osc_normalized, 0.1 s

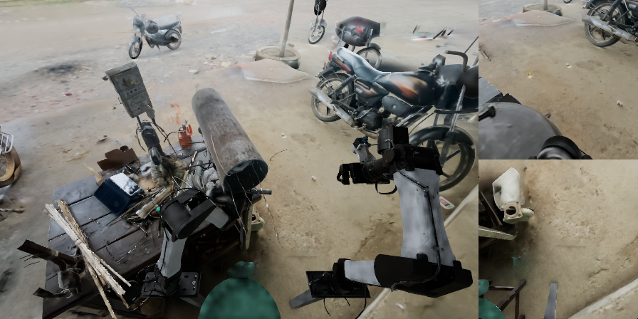R 273 -347 302, 44 3 -90, 3 -100 -2, 95. L 397 23 83, 93 -27 -25, -29 -96 -2, 29. Camera -124 41 850, 66 1 -75, 0 -100 -2

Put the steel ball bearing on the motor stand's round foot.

[0.000, 0.000, 0.000, 0.000, 0.000, 0.000, -1.00, 0.034, -0.001, -0.014, 0.010, 0.037, -0.015, 0.54]
